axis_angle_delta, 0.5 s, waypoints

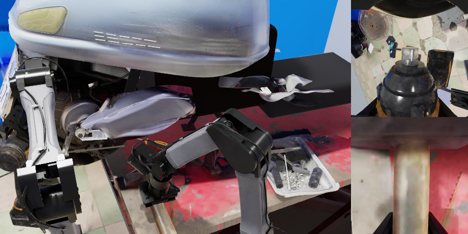R 246 32 17, 37 12 -92, 29 -96 -1, 45. L 192 361 293, 23 50 -84, -13 -83 -54, 66. Camera -580 11 884, 83 -4 -56, -5 -100 0

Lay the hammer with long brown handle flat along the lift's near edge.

right position: -1.5 -2.2 5.2; rotation: -0.02 0.09 -1.00 7.9; gripper: 0.0
left position: 0.0 0.0 0.0; gripper: 2.5
